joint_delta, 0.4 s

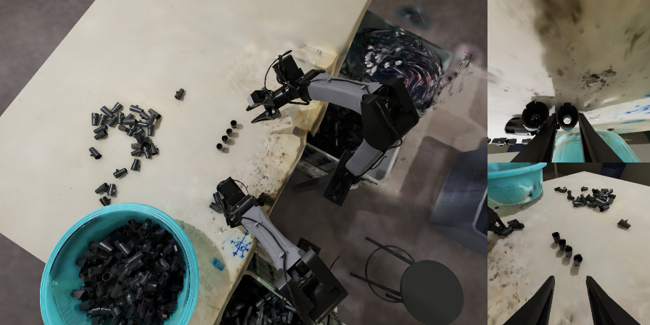R joints -22 106 64 -23 -54 -59, 413 -201 110, 54 67 -51, 78 -63 -1, 46. L joints -20 102 55 -37 -20 113, 315 145 17, 21 30 -93, -75 66 4, 32. Camera 288 80 848, 9 -15 -98, -87 -50 0

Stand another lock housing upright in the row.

R500500500500500500501 L500502504507502494498
